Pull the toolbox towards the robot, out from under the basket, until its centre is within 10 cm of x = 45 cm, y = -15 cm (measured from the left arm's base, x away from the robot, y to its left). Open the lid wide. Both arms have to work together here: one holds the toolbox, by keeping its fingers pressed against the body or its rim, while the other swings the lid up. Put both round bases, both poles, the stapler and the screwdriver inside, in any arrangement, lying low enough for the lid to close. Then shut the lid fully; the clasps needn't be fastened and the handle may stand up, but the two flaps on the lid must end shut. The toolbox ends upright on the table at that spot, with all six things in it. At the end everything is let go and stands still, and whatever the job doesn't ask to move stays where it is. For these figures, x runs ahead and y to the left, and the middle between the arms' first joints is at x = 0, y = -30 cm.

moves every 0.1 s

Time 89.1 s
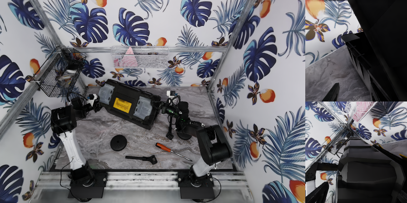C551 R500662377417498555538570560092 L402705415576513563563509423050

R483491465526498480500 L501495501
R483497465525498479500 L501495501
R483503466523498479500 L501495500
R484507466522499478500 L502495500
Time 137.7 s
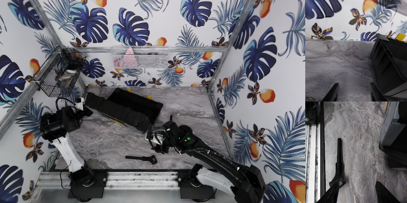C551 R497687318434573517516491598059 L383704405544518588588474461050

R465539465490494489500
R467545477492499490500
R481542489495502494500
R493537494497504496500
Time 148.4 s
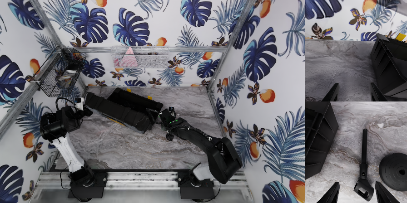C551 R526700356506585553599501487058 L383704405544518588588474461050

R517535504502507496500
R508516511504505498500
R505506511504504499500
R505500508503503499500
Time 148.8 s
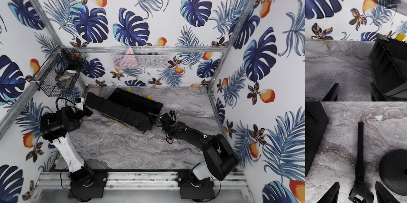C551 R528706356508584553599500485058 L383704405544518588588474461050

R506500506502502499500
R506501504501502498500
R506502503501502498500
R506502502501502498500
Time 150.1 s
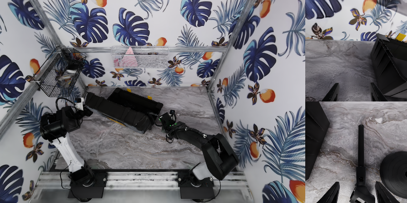C551 R527706357508583555599502484058 L383704405544518588588474461050

R507528518503501499500
R507531516501501498500
R504526512
R503523510
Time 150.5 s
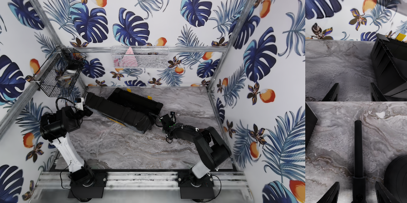C551 R529716361510583555598500481058 L383704405544518588588474461050

R504520506501499499500
R504518504500499499500
R503511503500499499460
R503507503500499499460
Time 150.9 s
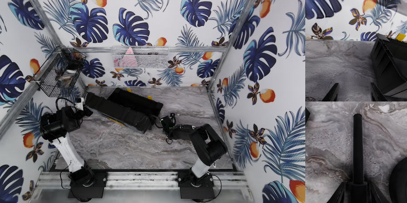C551 R530721361510583555598500482039 L383704405544518588588474461050

R503504502500500499467
R504505500499500498483
R504506499498500498483
R505506498498500497483
R508506493495500496490
R511505488492500494490
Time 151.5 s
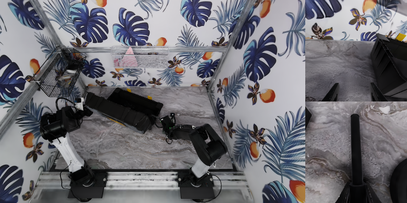C551 R530721362510583555598501482024 L383704405544518588588474461050

R511489487491499494490
R510472487490499493490
R504445493492496496490
R496424501495493498490
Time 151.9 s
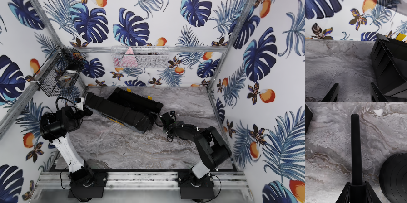C551 R530711360511586550599497483024 L383704405544518588588474461050

R485414511496484502490
R478417515494476502490
R467439523490465502490
R457459529488456501490
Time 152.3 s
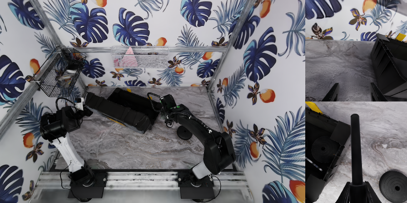C551 R522684369497584554600504500024 L383704405544518588588474461050

R453477535489450501490
R452482536491447503490
R456483539497449507490
R458482543502452510490
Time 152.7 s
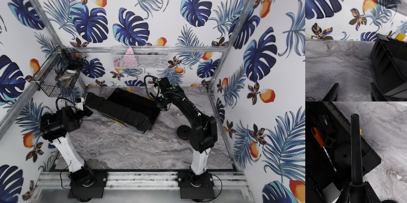C551 R508676386472587541590509543024 L383704405544518588588474461050

R445499523501454510490
R431514503500455509490
R423528482498458507490
R417532471498460507490
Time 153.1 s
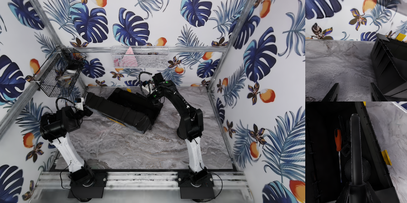C551 R491679394452583527566515574024 L383704405544518588588474461050

R427536473500467507490
R439538479501474507490
R459546487501482506490
R472556490500487505490
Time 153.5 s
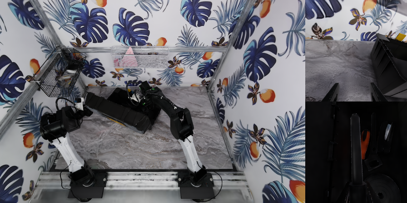C551 R469694384443582508540519590024 L383704405544518588588474461050

R486558494499492503490
R492553498499495503490
R495539500500496503490
R497530500500497503490
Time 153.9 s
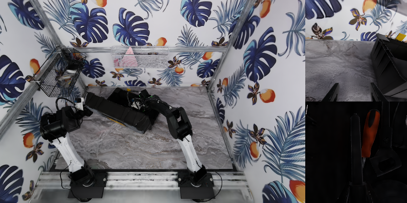C551 R469710382444583504538521590024 L383704405544518588588474461050

R496518501500497504490
R497511501500497503490
R497507501500497503490
R497506500499497503490
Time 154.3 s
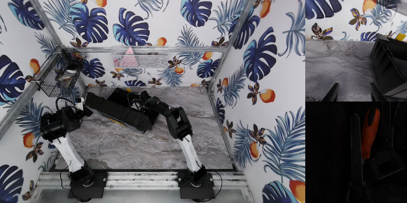C551 R469712382444582505538520590024 L383704405544518588588474461050

R498507499499497502490
R499507498498497502490
R499507498498497502490
R499507498498497502490
R498507498498497502490
R499507498498497502490
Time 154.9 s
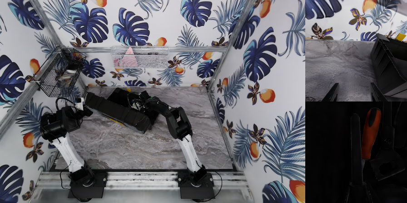C551 R468712382443582504537521591024 L383704405544518588588474461050

R499506498499498502490
R499504499
R499504499
R499502499
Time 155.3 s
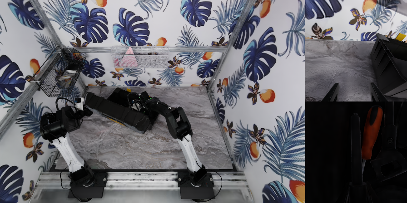C551 R468713382443582504536521591024 L383704405544518588588474461050

R499502499
R499502499
R499502498
R499502498
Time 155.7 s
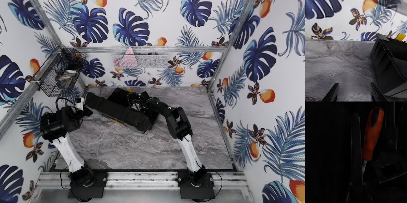C551 R468713382442581503535521591024 L383704405544518588588474461050

R500503499
R500502499
hold
R500502499
R500502499
R500502499499499500519
R500501500499499500519
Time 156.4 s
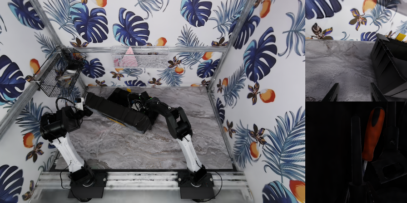C551 R468713381441581503534522591033 L383704405544518588588474461050

R500501500499499500516
hold
R502503498498500498500
R504504496497500497500
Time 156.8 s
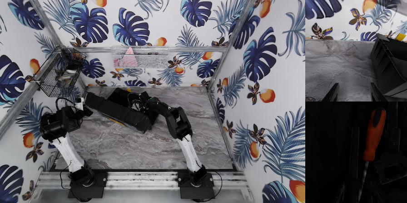C551 R467713381441581502534522592042 L383704405544518588588474461050

R508493495497500497500
R512481496497500497500
R515468497497500497500
R517454500
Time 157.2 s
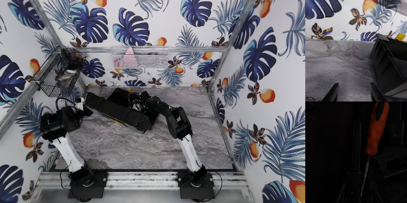C551 R470712380443582499534525591042 L383704405544518588588474461050

R522444503502503498500
R526438502503505497500
R537433502506510494520
R547431505509515490520
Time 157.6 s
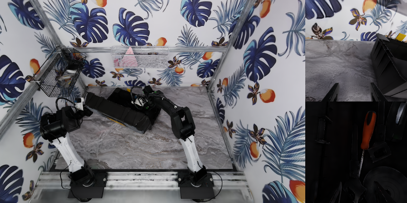C551 R475701381444583501537524590051 L383704405544518588588474461050

R564445494508523485511
R577461482506529481500
R584483469502533479500
R582493468502535479500
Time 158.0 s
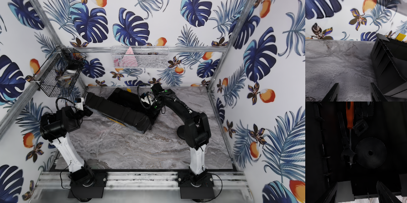C551 R497687374461590518561510579062 L383704405544518588588474461050

R581503469502537481500
R580507470504538482500
R581508472508539483500
R581507474511539483500
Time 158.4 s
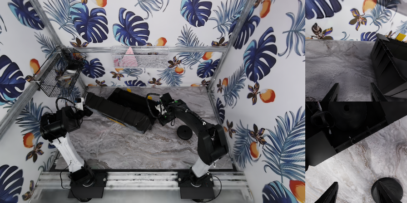C551 R520693360486596525583498555062 L383704405544518588588474461050

R576507479515537486500
R571507484517534488500
R559521490514528490500
R548534495510522491500
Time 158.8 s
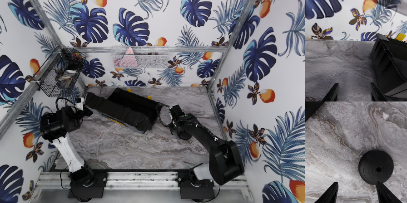C551 R540701350505594534594485529062 L383704405544518588588474461050

R533536500506514492500
R522530503504509494500
R512512509505506496500
R509502510506505497500
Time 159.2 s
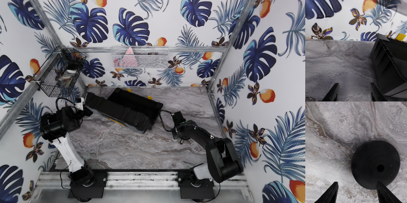C551 R545712348511594532595481523062 L383704405544518588588474461050

R508496509506505497500
R508496505504505496500
R509496503503505496500
R509497502502504496500
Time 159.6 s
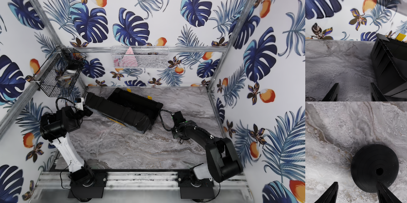C551 R545712350510593535596481522062 L383704405544518588588474461050

R509497502502504496500
R509497502502504496500
R509497502502504496500
R509497501502504496500
R509497501502504496500
R507497501502503497500
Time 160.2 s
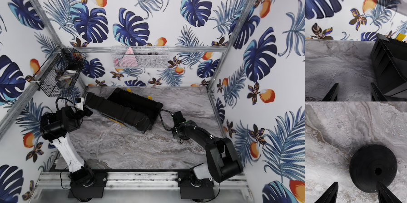C551 R545712350512593536596480521062 L383704405544518588588474461050

R506497501501503497500
R506498501501503497500
R506497501501503497500
R506497500501502498500
R505498500501502498500
R505498500501502498500
R505497500501502498500
R505498500501502498500
R505498500501502498500
R505498500501502498500
R505498500501502498500
R506502506502502498500
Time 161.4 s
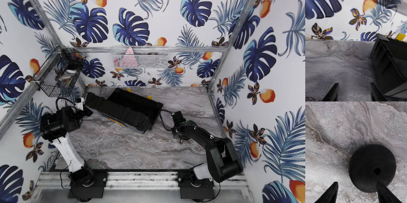C551 R546711350512592536596479520062 L383704405544518588588474461050

R507506511503502498500
R507510509501501498500
R505513505
R503509502
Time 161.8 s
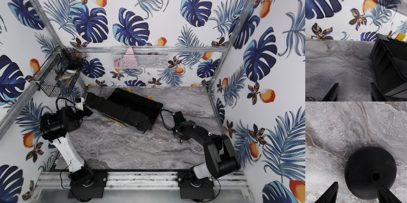C551 R547715352514592536596479518062 L383704405544518588588474461050

R502504502
R501501503
R501500502
R502500501
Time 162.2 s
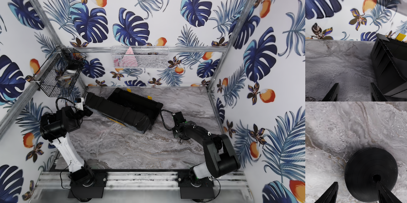C551 R547715352514592537596479518062 L383704405544518588588474461050

R502501501
R502501500
hold
R502501500
R502501500
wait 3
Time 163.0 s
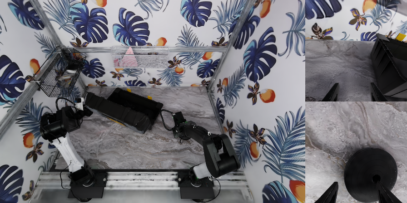C551 R547715353514592537596478518062 L383704405544518588588474461050

hold
hold
hold
R500504502
R499507504501501501500
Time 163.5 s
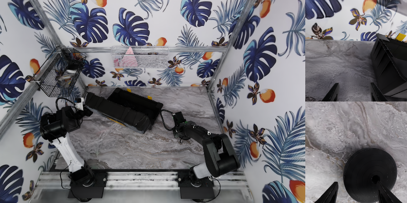C551 R548716353515592537596477519062 L383704405544518588588474461050

R500511504
R500512503
R500511502501500501500
R500511500500500500500
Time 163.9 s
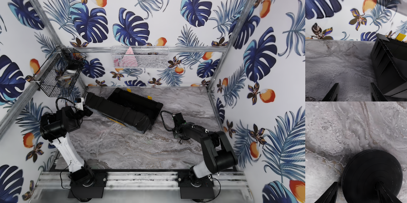C551 R548719354515591538596477518062 L383704405544518588588474461050

R500509496
R500508492
R498507496497500501494
R496507500496499502494
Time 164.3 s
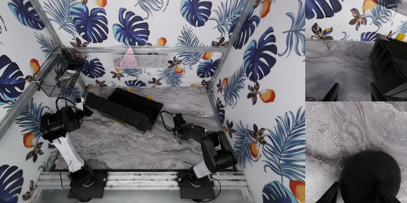C551 R549719355517590540595474516059 L383704405544518588588474461050

R496507498496499502490
R496507495496499503493
R496508491495499503473
R497509489494499502473
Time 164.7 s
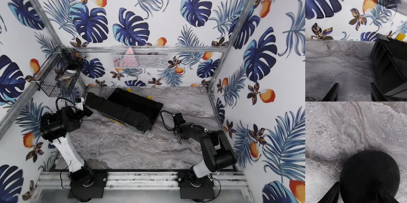C551 R549719355518590540595473517056 L383704405544518588588474461050

R496503492495499503475
R495498495496499503475
R495498495496499503475
R495498495496499503490
R495498495496499503490
R495498495496500503490
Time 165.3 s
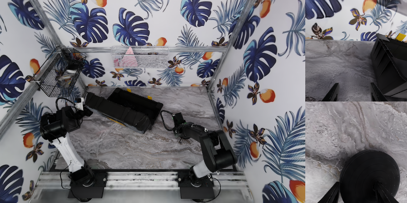C551 R549719355518590539595474517056 L383704405544518588588474461050

R496499496497500503490
R496499496497500503490
R496499497498500503490
R496499497498500503490
R496499497498500503490
R496499497498500503490
R496499497498500503490
R496499497498500503490
R496499497498500503490
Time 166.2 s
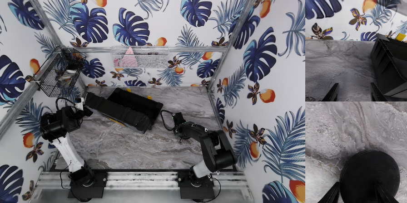C551 R549719355517591538595475517056 L383704405544518588588474461050

R496499497498500502490
R496500497
R497500498
R497500498
